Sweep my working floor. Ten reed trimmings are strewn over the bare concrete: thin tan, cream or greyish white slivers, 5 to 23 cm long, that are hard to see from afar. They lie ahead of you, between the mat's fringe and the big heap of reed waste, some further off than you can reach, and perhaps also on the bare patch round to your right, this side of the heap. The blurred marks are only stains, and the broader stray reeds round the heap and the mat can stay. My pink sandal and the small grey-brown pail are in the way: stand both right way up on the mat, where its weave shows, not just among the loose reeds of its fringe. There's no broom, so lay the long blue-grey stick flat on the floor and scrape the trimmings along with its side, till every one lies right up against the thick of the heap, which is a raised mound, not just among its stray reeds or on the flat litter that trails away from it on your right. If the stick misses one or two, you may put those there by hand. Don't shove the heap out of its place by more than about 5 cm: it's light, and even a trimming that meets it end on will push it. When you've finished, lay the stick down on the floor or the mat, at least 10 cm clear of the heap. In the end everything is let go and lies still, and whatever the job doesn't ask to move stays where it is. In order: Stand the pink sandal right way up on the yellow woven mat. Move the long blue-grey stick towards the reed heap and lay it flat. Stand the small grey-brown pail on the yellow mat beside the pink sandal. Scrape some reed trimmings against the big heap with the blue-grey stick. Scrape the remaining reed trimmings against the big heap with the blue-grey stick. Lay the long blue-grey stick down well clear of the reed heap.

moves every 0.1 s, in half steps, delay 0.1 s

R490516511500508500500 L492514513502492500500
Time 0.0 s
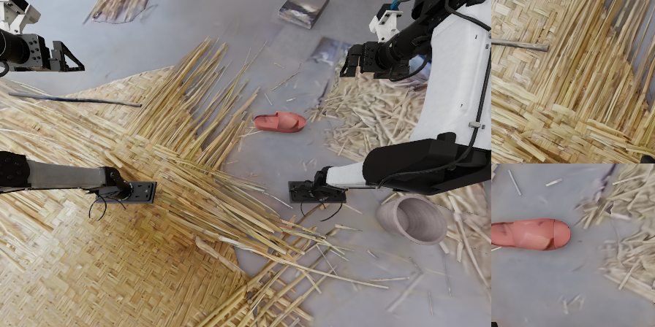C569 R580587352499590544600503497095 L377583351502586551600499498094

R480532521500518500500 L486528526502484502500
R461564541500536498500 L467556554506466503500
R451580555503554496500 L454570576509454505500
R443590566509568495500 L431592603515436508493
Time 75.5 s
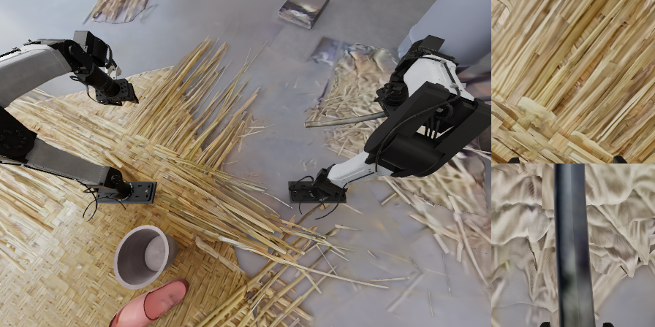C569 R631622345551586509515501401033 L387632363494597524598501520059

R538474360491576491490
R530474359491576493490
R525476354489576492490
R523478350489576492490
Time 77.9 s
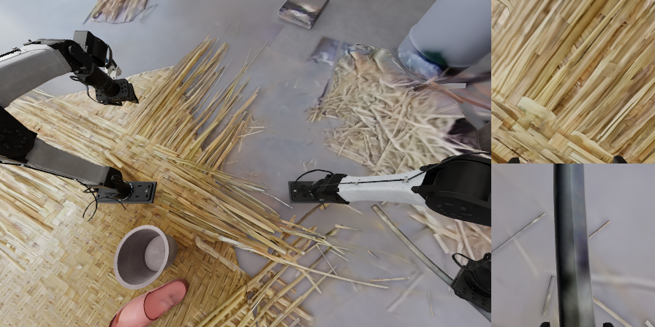C569 R659648204533586462425500434033 L387632363494597524598501520059

R497542352491452493490
R488548358493454493490
R480562394495458495490
R479576428497462495490
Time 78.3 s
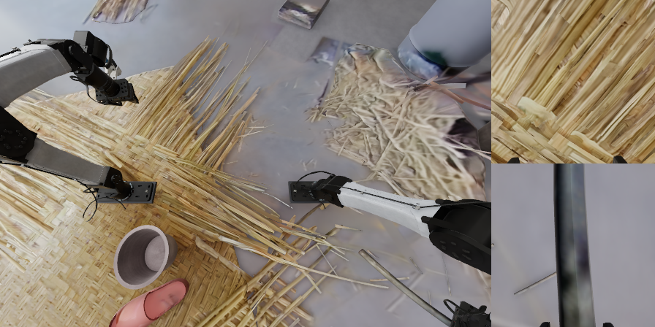C569 R656656178542584466437500422033 L387632363494597524598501520059

R487584470500470498490
R496584489501476496490
R506568499501482496490
R509552495499486494490
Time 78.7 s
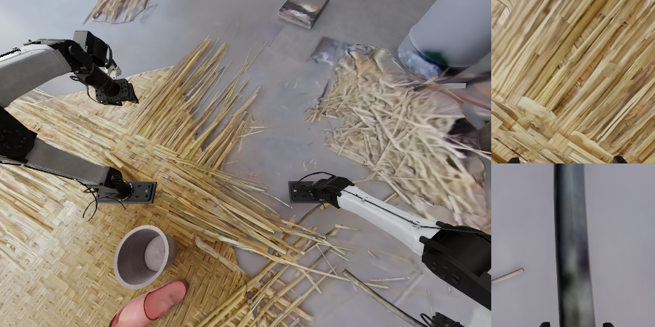C569 R652670172544585472446500416033 L387632363494597524598501520059

R509540497499490494490
R507536497499494494490
R505532497499496494490
R502534498501496494490
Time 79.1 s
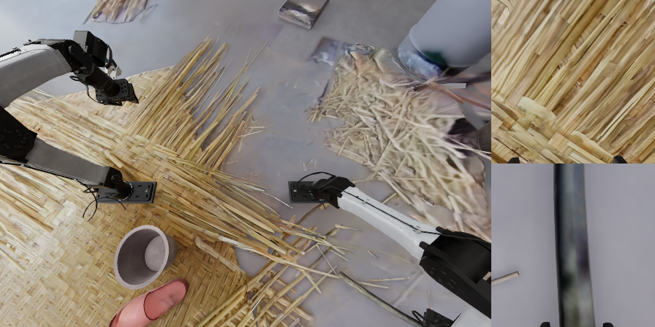C569 R653676171546585472450499414033 L387632363494597524598501520059

R500528502503496494490
R497524506
R497518506
R495514503
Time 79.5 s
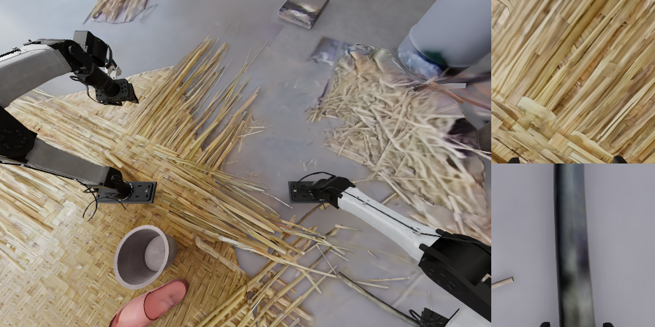C569 R654678171547584472450499413033 L387632363494597524598501520059

R495514505
R495516505
R495516505
R495514507
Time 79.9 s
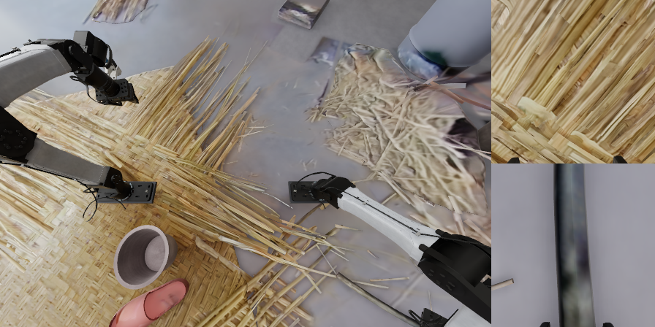C569 R654678171548583472451500413033 L387632363494597524598501520059

R497510508
R497504506
R499502504
R497502504
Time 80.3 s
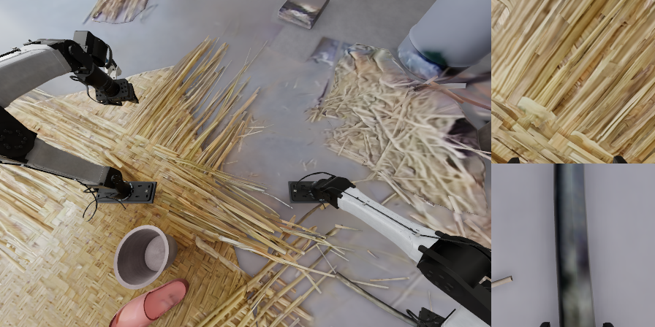C569 R653679171549583474451501413033 L387632363494597524598501520059

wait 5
R500502500
R500504500
R500506500
R500508500
R500510500
R500512500
R500516500
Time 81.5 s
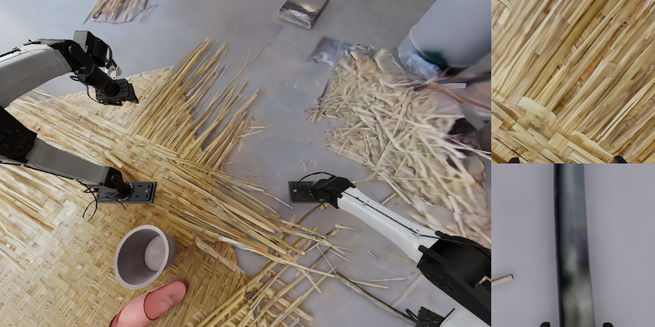C569 R653680171549583474451501413033 L387632363494597524598501520059

R498516500
R498516500
R500516500
R500516500
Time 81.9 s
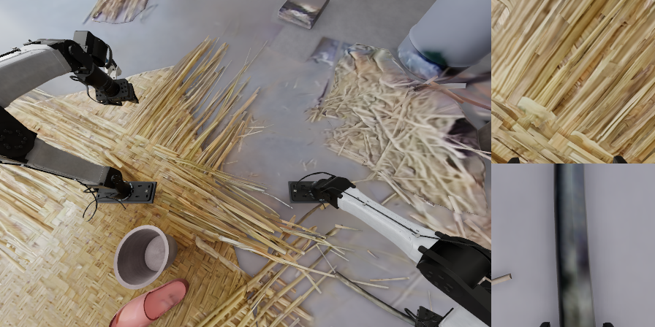C569 R653681171549583474451501413033 L387632363494597524598501520059

R500516500
R500514500
R500514500
R500514500
R500514500
R500500500
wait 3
R500500500500500500518
R500500500500500500518
R500500500500500500517
R495504507
R493508509506500503500
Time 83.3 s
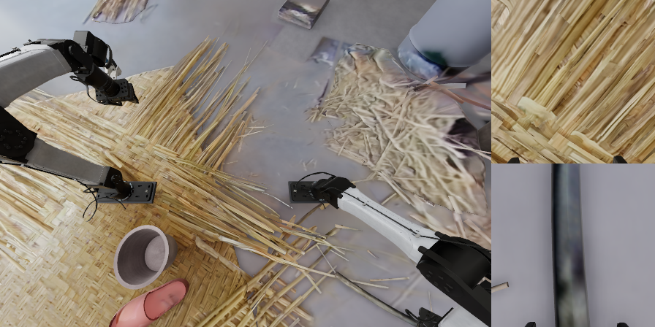C569 R654680170550582472452500412050 L387632363494597524598501520059

R493508509505500505500
R493508509496502514500
R493508507486502524500
R491508503478502535500
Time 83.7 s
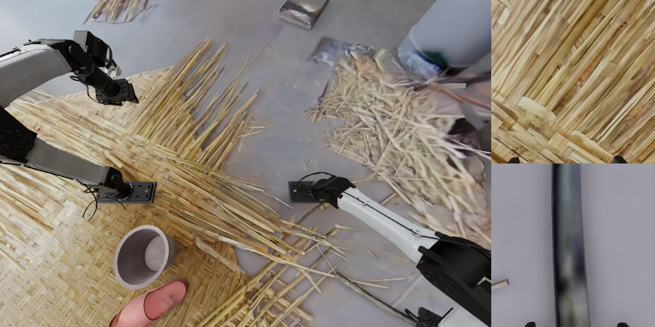C569 R653681171548583472451499413050 L387632363494597524598501520059

R496500499472502538500
R498494498475502529500
R495490495483504520500
R489492494490504513500
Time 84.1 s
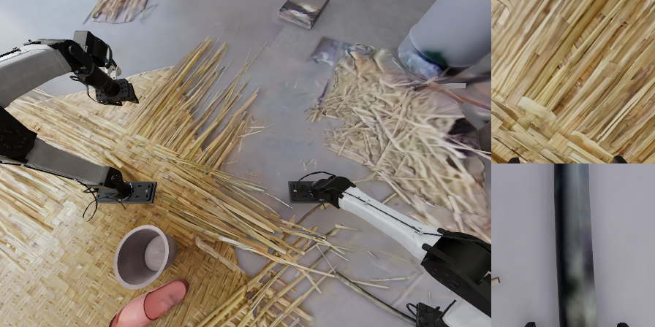C569 R654683171538585465453485413050 L387632363494597524598501520059

R488492496492504511500
R488492496493504509500
R488492496493504509500
R490492496495504509500
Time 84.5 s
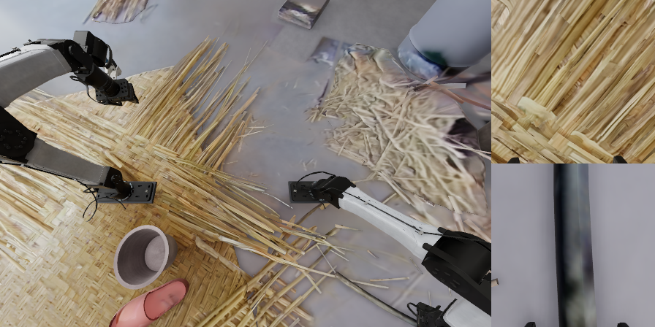C569 R654682171537585463453482413050 L387632363494597524598501520059

R490494496497502508500
R490494498
R494496501
R497496504
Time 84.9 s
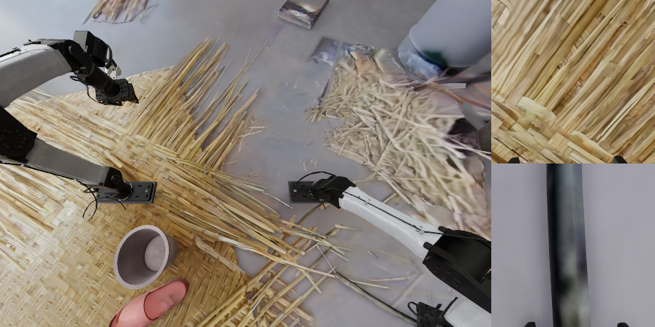C569 R653682170533586460453478415050 L387632363494597524598501520059

R501496504
R503496505
R506496503
R508496503
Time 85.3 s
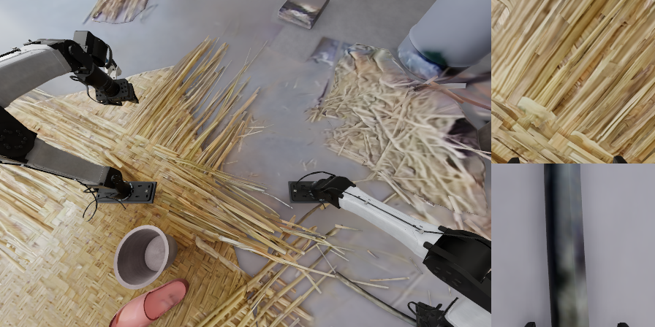C569 R652682171531586460453478415050 L387632363494597524598501520059

R506496501
R506496501
R506496499
R506496501
R504496499
R506496499
R504496499
R504496499
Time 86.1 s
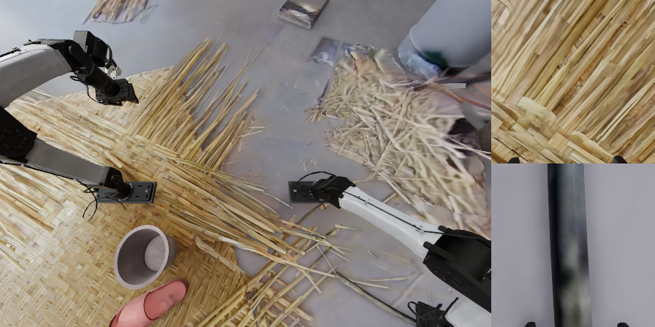C569 R652682171532586461453479414050 L387632363494597524598501520059

R503496496
R503496496
R503496496
R503496496498502500460
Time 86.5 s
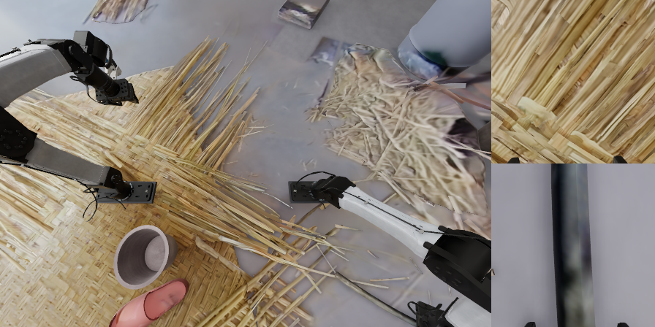C569 R652682171532586462454479414050 L387632363494597524598501520059

R503496496498502500460
R501496494498502500469
R499496494498502500469
R499496494498502500469
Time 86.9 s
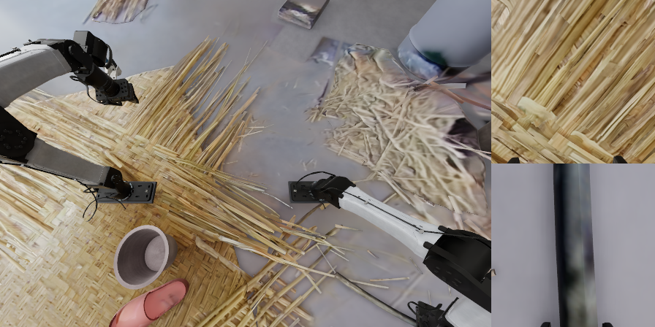C569 R652682172533587462454479414032 L387632363494597524598501520059

R501496494
R501496494
R501496494
R501496494
R503496496
R503496496
R503496496
R501496496
R501496496
R501496496
R503496496
R503496496
R503496496
R503498496
R503498496
R502498498
R503496496
R502498498
R503496496
R502498498
R502498498
hold
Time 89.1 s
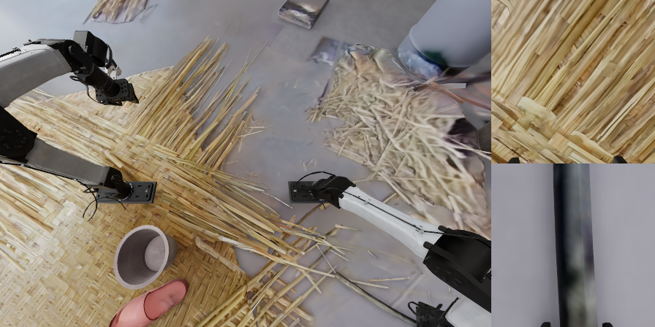C569 R652682171532586461453479414032 L387632363494597524598501520059

hold
hold
R502502498
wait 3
R502516500
R502518500
R505522505
R508526511
R517530523
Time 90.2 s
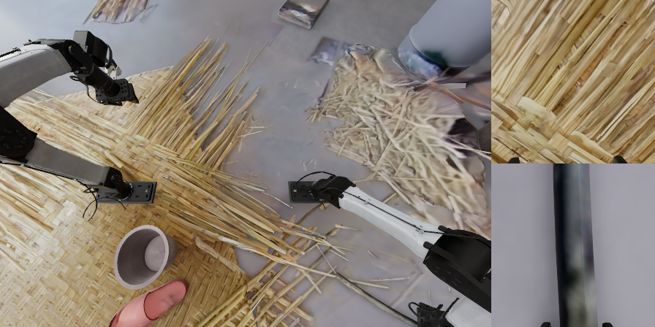C569 R652682170532586460453478415032 L387632363494597524598501520059

R527532533
R539538549502502500490
R545542562
R542546569504504501490
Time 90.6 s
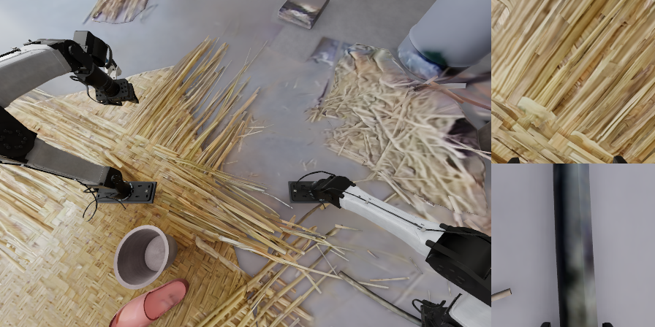C569 R657681173533585459453477415032 L387632363494597524598501520059

R536550570506506501490
R530548567506510501490
R528548569508510501490
R526552577508510503490
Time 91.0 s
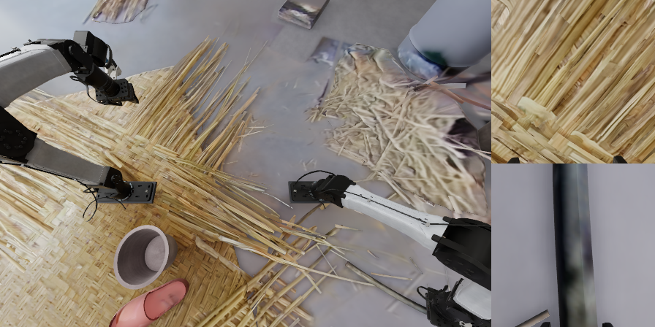C569 R665682181534584457452476415032 L387632363494597524598501520059

R526554583509508505490
R521556586509506505490
R516556590511506508490
R512558591513506508490
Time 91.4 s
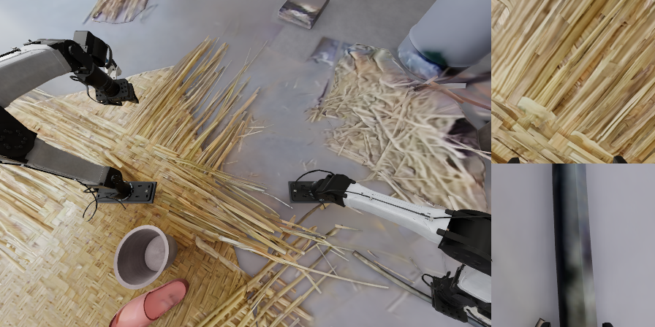C569 R673682188534582454449475417032 L387632363494597524598501520059

R513558599515504508490
R510560603515502510490
R504564604514504512490
R500564603514504514490
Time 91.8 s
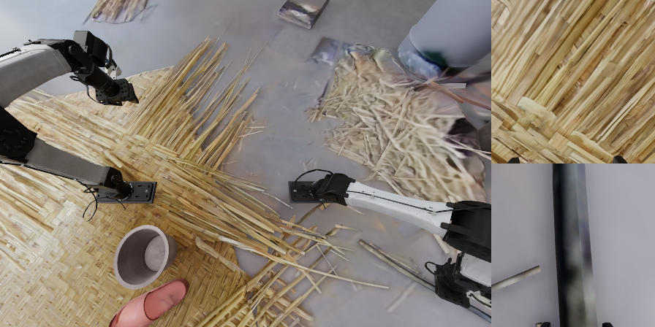C569 R680682197535581453447476419032 L387632363494597524598501520059

R497564607514502514490
R492566606516502517490
R486568605516502517490
R481568606515502519490
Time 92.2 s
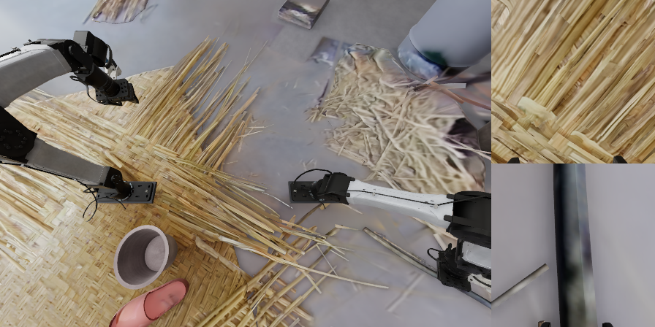C569 R686682207536580452445477420032 L387632363494597524598501520059

R479572606515500521490
R477572610515500521490
R473572609515498523490
R469574609515498523490
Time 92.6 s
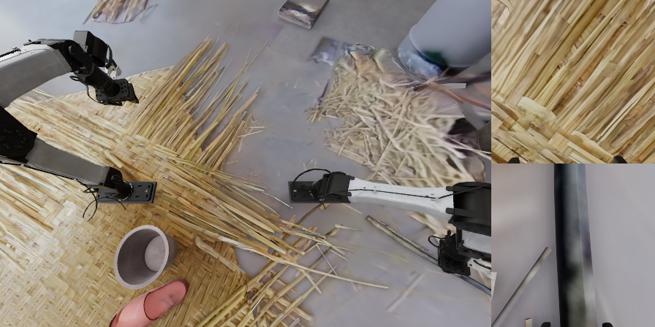C569 R691682217537579452444478420032 L387632363494597524598501520059

R467572608514498525490
R463572610514498525490
R461572609514498525490
R457576609514498526490
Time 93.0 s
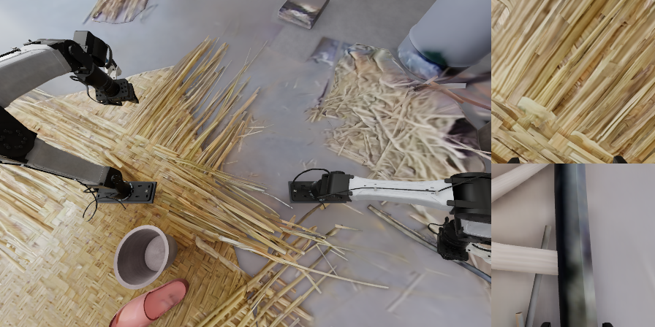C569 R695682228538579452443478421032 L387632363494597524598501520059

R455578608514498526490
R451576608514498528490
R449576607514498528490
R447576607514498528490
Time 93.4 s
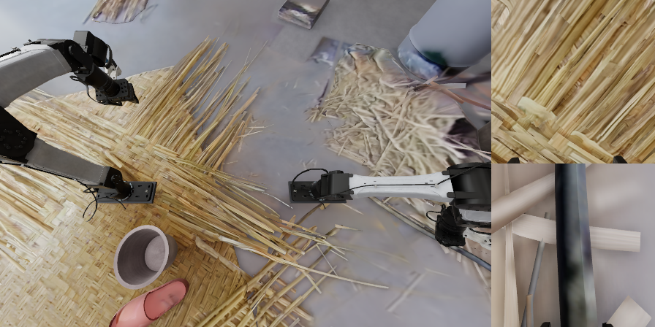C569 R698682239538578451443479421032 L387632363494597524598501520059

R445574607513498530490
R443578608513498530490
R439582608513498530490
R437582606513496530490
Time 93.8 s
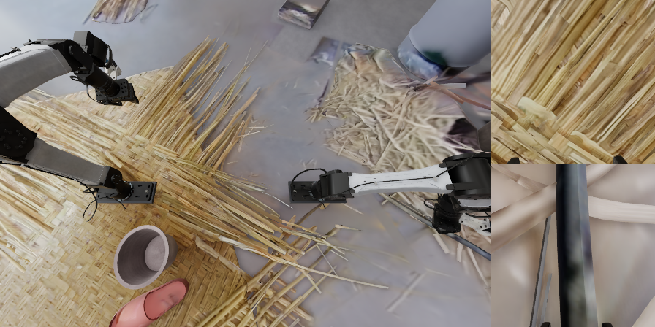C569 R699682250539578452442480421032 L387632363494597524598501520059

R434584599511496532490
R432584597511496532490
R430588598509496534490
R426588598509496534490
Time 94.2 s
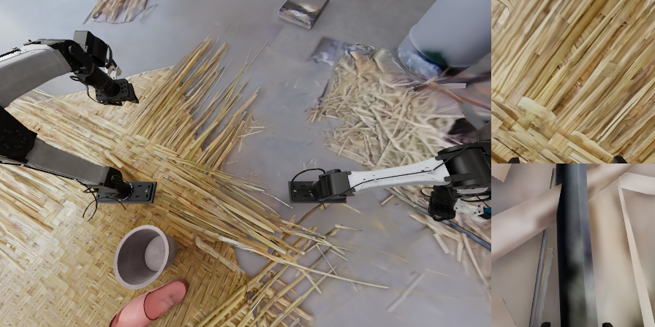C569 R700682262540578452441482421032 L387632363494597524598501520059

R424588597509496534490
R420592595509498534490
R423592581511500532490
R423596593514502528490
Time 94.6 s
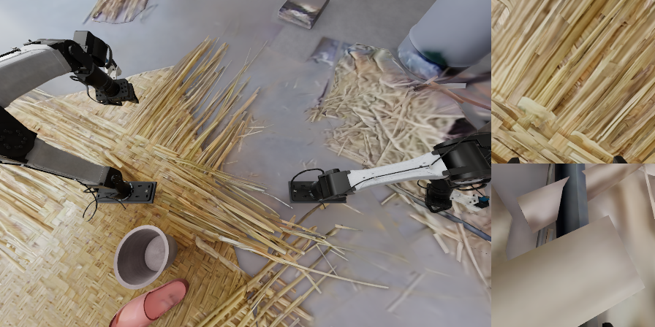C569 R699681269538578451444477420032 L387632363494597524598501520059

R428596584516502527490
R429596578518502525490
R430594588521500523490
R430594584523502522490
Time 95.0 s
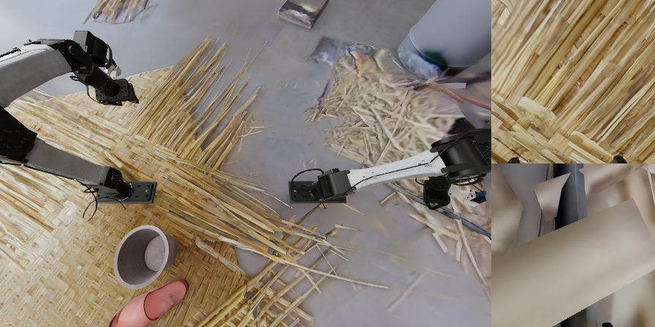C569 R698681272537577448445473421032 L387632363494597524598501520059

R430594582523502522490
R431592594523500522490
R431592592525500520490
R434592589525500520490
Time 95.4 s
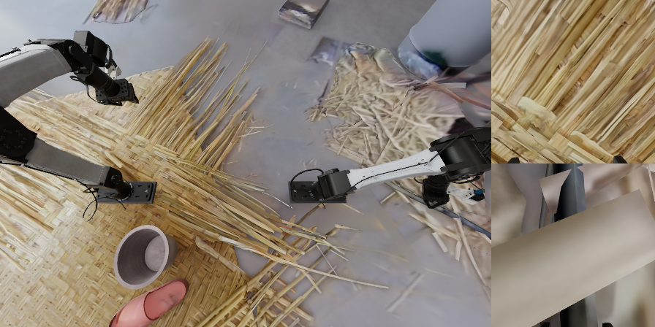C569 R697681273536577447446471421032 L387632363494597524598501520059

R435592593527496520490
R435590591527496518490
R434588599527492520490
R434588597527492518490
